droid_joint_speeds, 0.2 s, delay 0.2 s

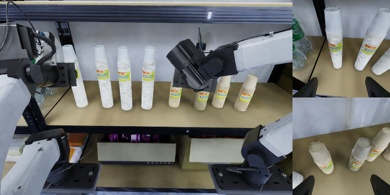R joints 52 66 41 -28 55 47, 271 -147 177, 86 -23 -45, -26 -97 -1, 92. L joints 18 18 32 -37 13 5, 213 300 221, 92 7 -39, 8 -100 0, 78. Camera -252 26 430, 84 0 -53, 1 -100 1

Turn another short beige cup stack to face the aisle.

[0.00, -0.01, -0.01, 0.00, 0.00, 0.00, 0.00, 0.00, 0.00, 0.00, 0.00, 0.00, 0.00, 0.15]
